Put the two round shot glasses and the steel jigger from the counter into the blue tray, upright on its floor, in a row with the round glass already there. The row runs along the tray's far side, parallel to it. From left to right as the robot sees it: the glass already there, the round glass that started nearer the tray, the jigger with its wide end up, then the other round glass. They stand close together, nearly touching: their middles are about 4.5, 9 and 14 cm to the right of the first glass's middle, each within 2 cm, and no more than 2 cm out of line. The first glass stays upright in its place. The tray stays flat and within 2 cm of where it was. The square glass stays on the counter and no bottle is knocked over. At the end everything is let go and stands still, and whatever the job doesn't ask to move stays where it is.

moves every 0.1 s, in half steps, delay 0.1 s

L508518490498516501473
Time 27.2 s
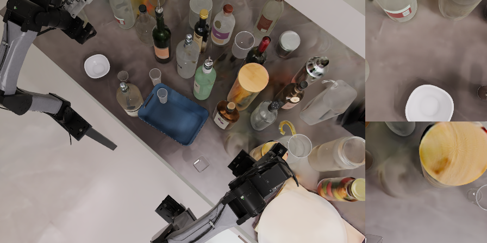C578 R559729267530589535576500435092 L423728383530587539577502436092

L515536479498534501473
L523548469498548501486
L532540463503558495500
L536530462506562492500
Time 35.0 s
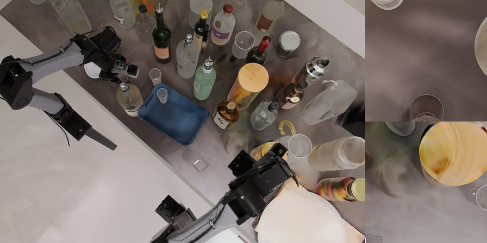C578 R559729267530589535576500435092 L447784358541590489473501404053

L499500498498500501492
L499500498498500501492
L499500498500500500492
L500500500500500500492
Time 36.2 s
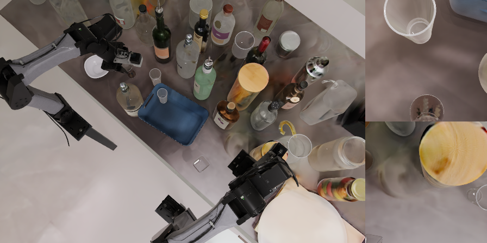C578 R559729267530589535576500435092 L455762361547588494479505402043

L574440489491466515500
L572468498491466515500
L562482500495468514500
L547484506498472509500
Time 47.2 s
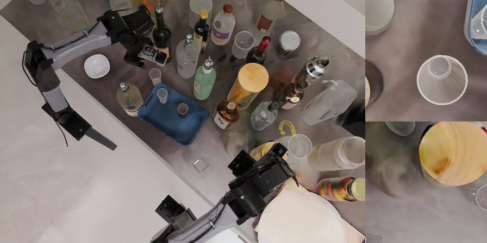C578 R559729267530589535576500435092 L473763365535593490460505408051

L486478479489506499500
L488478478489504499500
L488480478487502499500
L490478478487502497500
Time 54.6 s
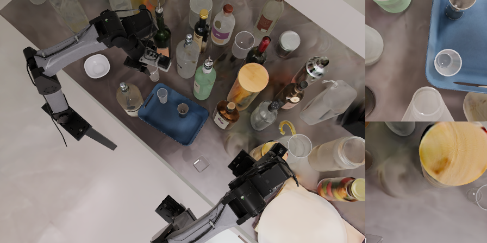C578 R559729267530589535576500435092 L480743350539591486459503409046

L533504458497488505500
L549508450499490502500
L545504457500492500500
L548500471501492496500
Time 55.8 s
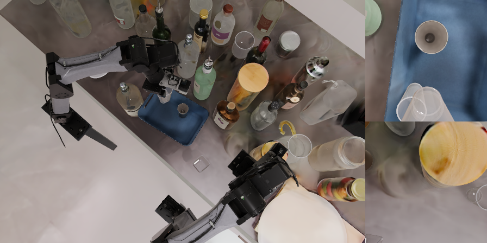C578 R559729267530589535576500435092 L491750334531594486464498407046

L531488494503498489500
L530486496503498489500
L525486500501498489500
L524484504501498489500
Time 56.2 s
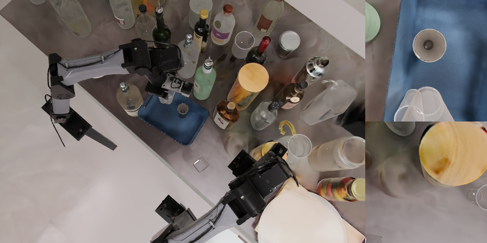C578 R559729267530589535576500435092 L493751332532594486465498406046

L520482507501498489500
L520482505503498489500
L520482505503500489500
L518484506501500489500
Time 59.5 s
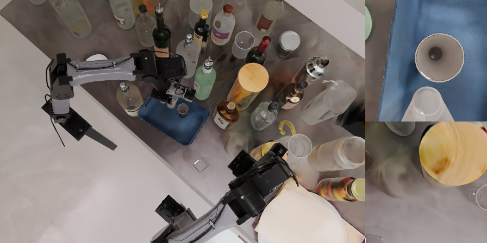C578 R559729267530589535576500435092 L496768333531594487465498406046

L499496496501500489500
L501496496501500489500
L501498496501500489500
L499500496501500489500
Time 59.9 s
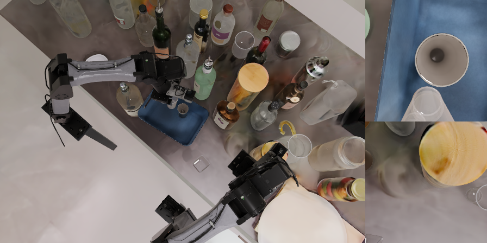C578 R559729267530589535576500435092 L496771333532594487465499406046

L497500497501500489500
L499498496501500489500
L501496496501500489500
L501494496501500489500
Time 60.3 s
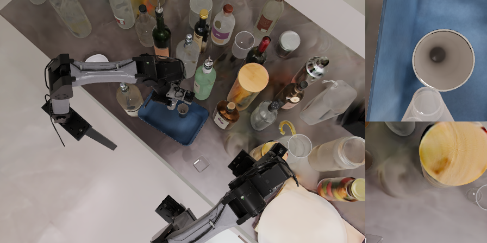C578 R559729267530589535576500435092 L495775333532594487465499406046

L501496496501500489500
L499498496502500491500
L499498496502500491500
L499498496502500491500
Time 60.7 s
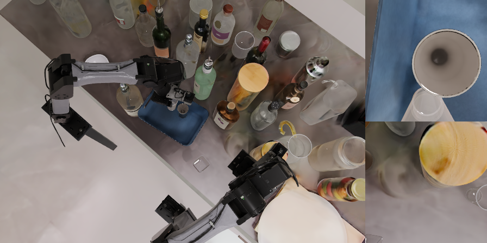C578 R559729267530589535576500435092 L495778333532594487465499406046

L499500496502500491500
L498498494502500491500
L498496494502500491500
L497500495500500494500
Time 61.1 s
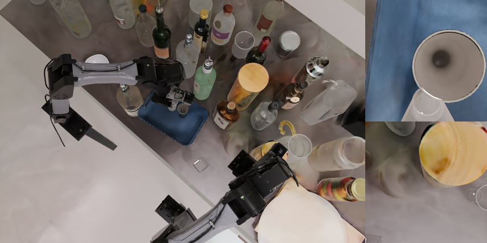C578 R559729267530589535576500435092 L496779333534593487465500406046

L497498495
L497498495
L495498495
L495498495
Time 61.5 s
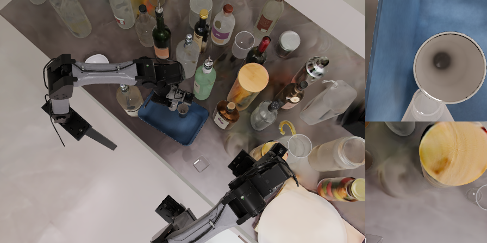C578 R559729267530589535576500435092 L496779333535593487465500406046

L495498495
L495498495
L497498495
L497498495
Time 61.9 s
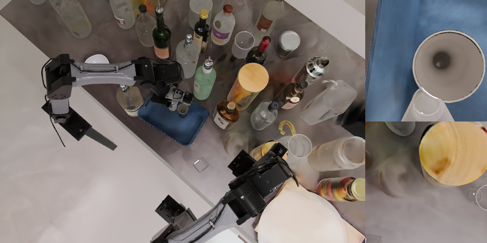C578 R559729267530589535576500435092 L496779333536592487465501406046

L497498497
L497498497
hold
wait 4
R500500500500500500477 L498498501500500500514
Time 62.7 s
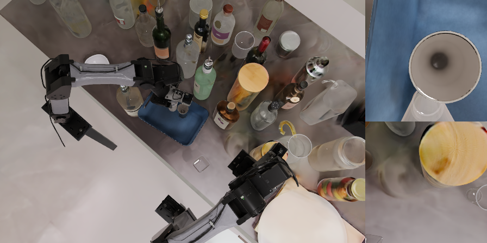C578 R559729267530589535576500435092 L496779332536592487465501406046

R500500500500500500477 L498500501500500500508
R500500500500500500488
hold
hold
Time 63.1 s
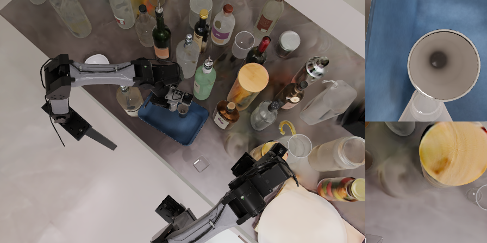C578 R559729267530589535576500435070 L495779332536592487465501406054

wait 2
L498490501
L494480502
L489460505
L481442507
R506512492 L474424519
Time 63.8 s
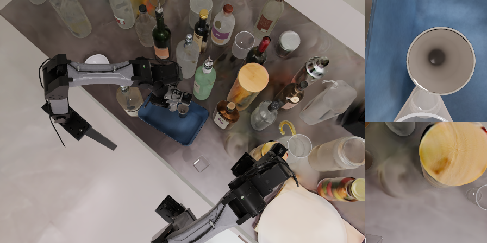C578 R559729267530589535576500435070 L494777332536592487465501406054

R513524486499502498500 L469412531
R520534480 L460414537
R526536475503502495500 L451430552501498504500
R532534473506500490500 L445444560499496504500
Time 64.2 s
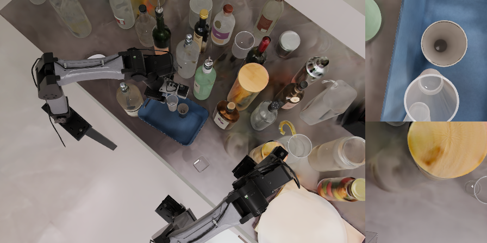C578 R561735265528591531574500432070 L491764336539591488467502406054

R532536473508498490500 L442454565499494504500
R535538476510498489500 L440456565499494502500
R540540477510496489500 L440454563499494502500
R542540477510496489500 L441454559498494501500
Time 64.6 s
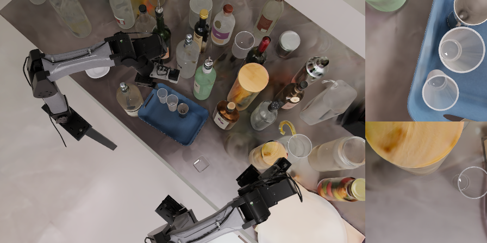C578 R565743258529591530571500430070 L483758346538592491474501403054

R542540479509496487500 L436454556498494501500
R540538479509496487500 L430456549498494501500
R537534482509496487500 L431456543500496500500
R529518491509494487500 L449466528
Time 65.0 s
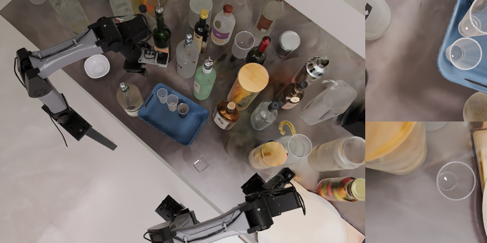C578 R570753252530591530569501428070 L473752356540591494481501402054

R524510496507494488500 L456470520498500501500
R520508499507494488500 L461476516
R518510497506496490500 L461478518498500501500
R515510496506496492500 L465476515
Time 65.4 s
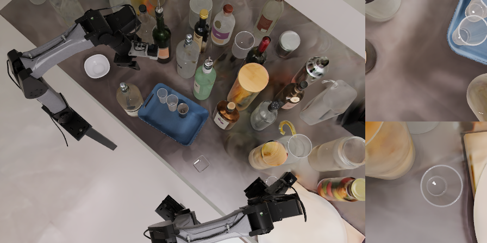C578 R573757250532590531569500428070 L467748360540591495484501401054

R514506498506496492500 L471478509499502498500
R512504499507496494500 L475480508
R510506499505496495500 L480482509498500499500
R508506500505496497500 L480484509
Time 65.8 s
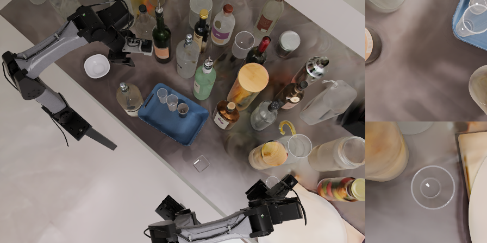C578 R575758249534589531569499428070 L463746362541591496486502401054

R508508500505496497500 L482484509
R508508500505498497500 L482482509
R507508502 L486484508
R505506505 L491486504
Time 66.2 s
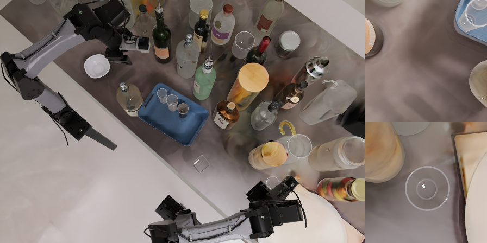C578 R576759248534588532569499428070 L460745363541591496487501401054

R503502505 L494488502
R503502505 L494488502
R501502504 L496488501
R501502504 L497488503
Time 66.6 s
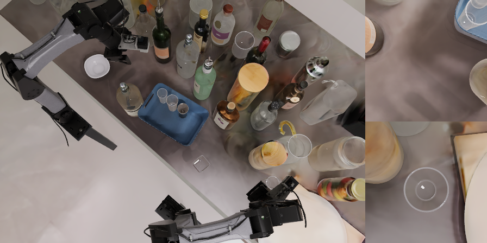C578 R576760248535588532569499428070 L460745363541591495487501401054

L497492503
hold
L498504499
hold
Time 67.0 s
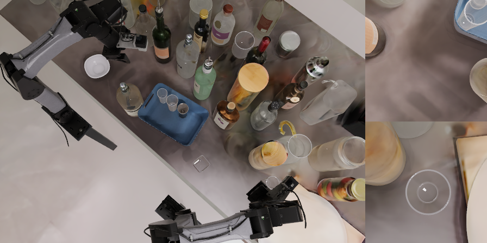C578 R576760248535588533570500428070 L459743363542591495486501401054

hold
L502504501
L502504501
L502504501
L502504501
L502502501
hold
R510504508
R521510515
R526520520
R531532523
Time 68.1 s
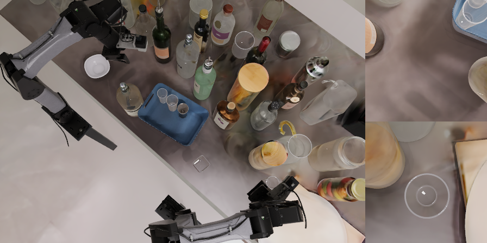C578 R578760249536587534570499429070 L459743363541591495485501401054

R531542525
R533546524
R535548522
R537548521
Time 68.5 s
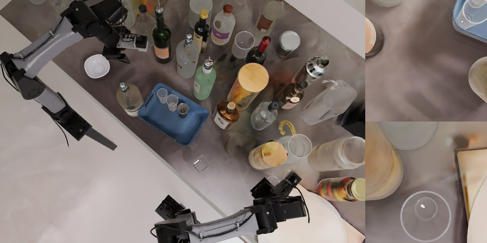C578 R582765252535587535571500430070 L459743363541591495485501401054

R532548519
R527548518
R520536513
R518534512
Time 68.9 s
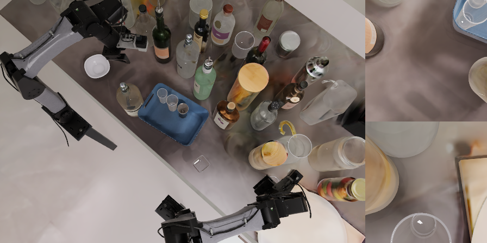C578 R585771254535587536571500430070 L459743363541591495485501401054

R517534510
R515538511497504503500
R510532508495504505500
R506528507495504503500
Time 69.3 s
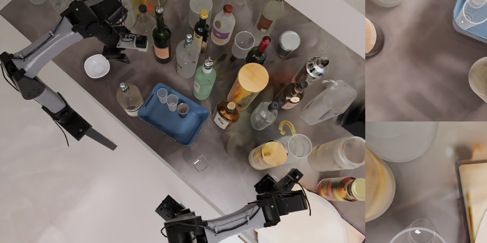C578 R586774255535586536571500430070 L459743363541591495485501401054

R502528506497504503500
R498532507497504503500
R497532505497504503500
R498526507497504503500
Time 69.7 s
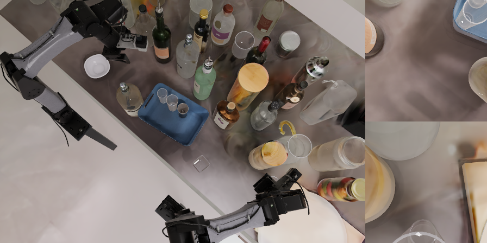C578 R586777255535587536571500430070 L459743363541591495485501401054

R502520506
R503514505
R503512503497504503500
R503512503497504503500
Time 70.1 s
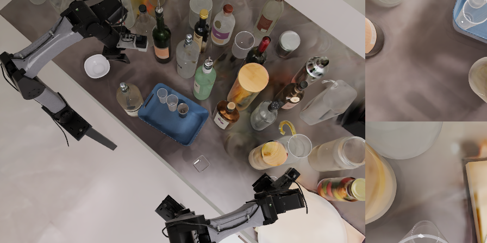C578 R586778256535586536571500430070 L459743363541591495485501401054

R502514501495504503500
R501514504495504503500
R501512502497504503500
R502510499
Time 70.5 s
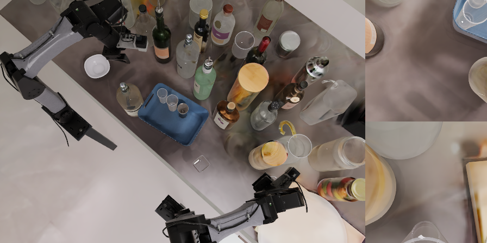C578 R586779256535587535571500429070 L459743363541591495485501401054

R501504498
R502504499
hold
hold
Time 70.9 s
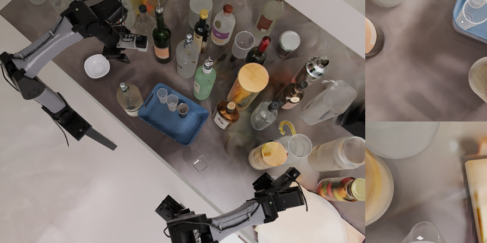C578 R586779256535587534570500428070 L459743363541591495485501401054

hold
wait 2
R498500501500498500495
R498500501500498500495
R498500501500498500492
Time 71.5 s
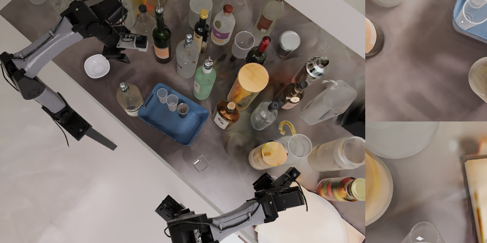C578 R586780256535588533570500428066 L459743363541591495485501401054

R498500501500498500492
R498500501500498500492
R498500501500498500492
R500498500500500500492
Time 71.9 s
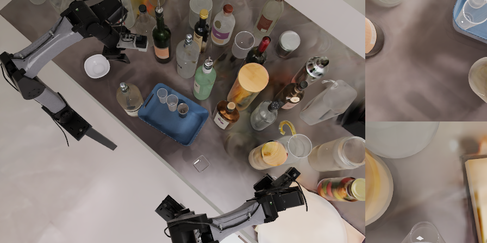C578 R586780256535588533570500428055 L459743363541591495485501401054

R500498500500500500492
R500498500500500500492
R500498500500500500492
R500498500500500500495
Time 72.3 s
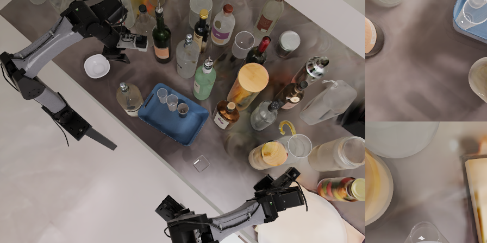C578 R586780256535588533570500428047 L459743363541591495485501401054

R500498500500500500495
R499456490500500500506
R499412482
R494370477500490500500
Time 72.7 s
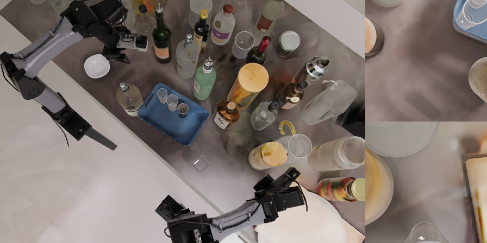C578 R586779256534588533570500428047 L459743363541591495485501401054

R488342478501480496500
R448354499502470499500
R407376522503462503500
R384412538502462506500
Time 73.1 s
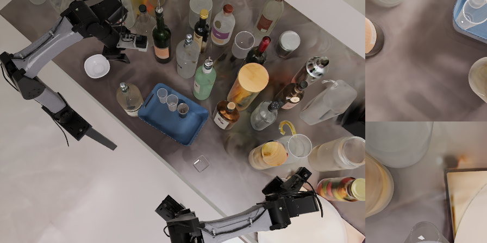C578 R587759254534587535575497434047 L459743363541591495485501401054

R383434549503462505500
R393444549503466505500
R404446546505470503500
R411442546504472501500
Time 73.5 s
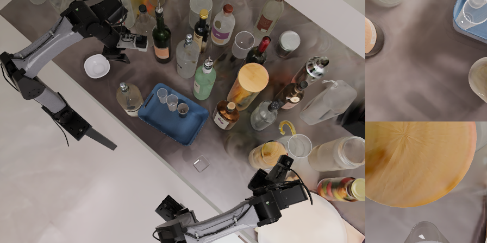C578 R572752262524589539586499449047 L459743363541591495485501401054

R411440546506474498500
R412438544507474496500
R412442542506476498500
R415442541506480498500
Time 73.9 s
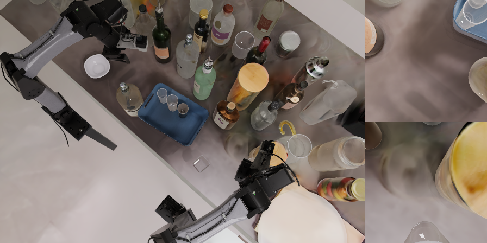C578 R559748271516589543594499465047 L459743363541591495485501401054

R420448543506482498500
R425456544504484499500
R429460543504484499500
R436466550503484497500
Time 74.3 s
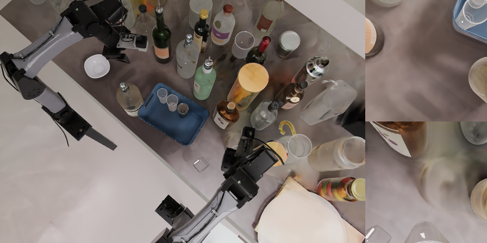C578 R546744281509588546598500481047 L459743363541591495485501401054

R444474554503486497500
R450484561502486499500
R458490569504486499500
R466492575506486498500
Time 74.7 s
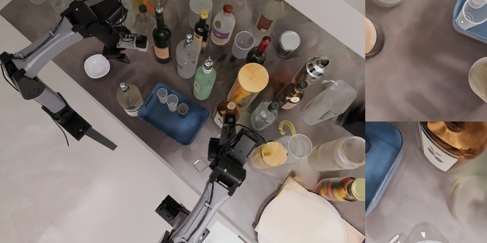C578 R533744291500589545600502497047 L459743363541591495485501401054

R467488581509486496500
R469482587511484495500
R468482591513484495500
R473482586513484495500
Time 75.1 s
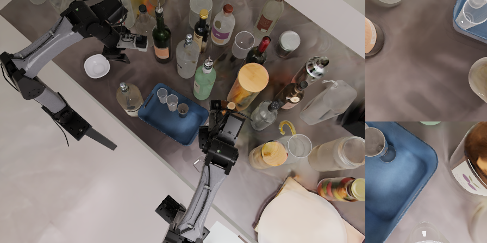C578 R526747300494590543600503508047 L459743363541591495485501401054

R484480566513492495500
R488476557513494495500
R491474552513496495500
R489474552512496497500
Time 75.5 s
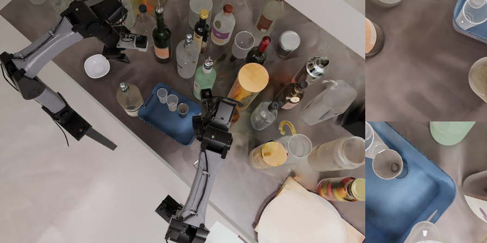C578 R521748309491590543599502517047 L459743363541591495485501401054

R492478550512496497500
R495478543510498497500
R496476538512500497500
R497476536512500497500
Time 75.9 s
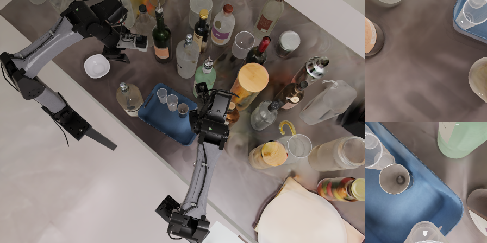C578 R519749313489590543598502521047 L459743363541591495486501401054

R496476534512500497500
R499476535510500497500
R499476535510500497500
R501476529510502497500
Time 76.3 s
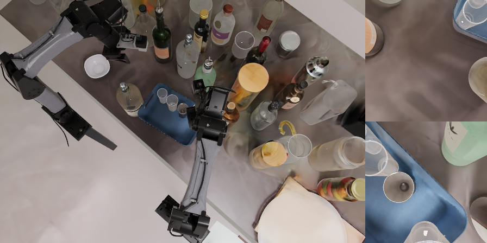C578 R517749316488590543597502523047 L459743363541591495486501401054

R504476522510502497500
R505474519510504497500
R507474519510504497500
R507476519510504497500
R506476517510504497500
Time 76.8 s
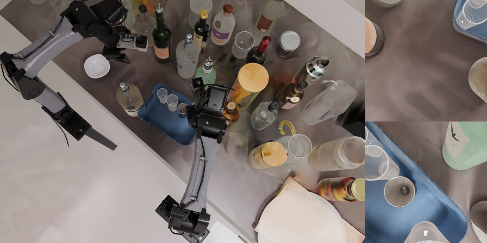C578 R517749317488589543597501524047 L459743363541591495486501401054

R506480515508504498500
R503488510506502498500
R502494506
hold
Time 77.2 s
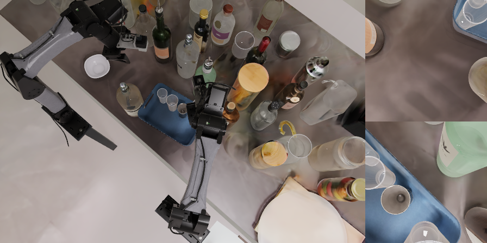C578 R517747319490588546597500523047 L459743363541591495486501401054

hold
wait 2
R496530501
R494560502
R491572498
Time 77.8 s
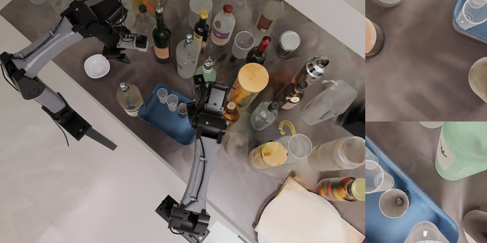C578 R517748320490588547597499523047 L459743363541591495486501401054

R493570496
R496552501
R499546502508500498500
R498540499508500498500
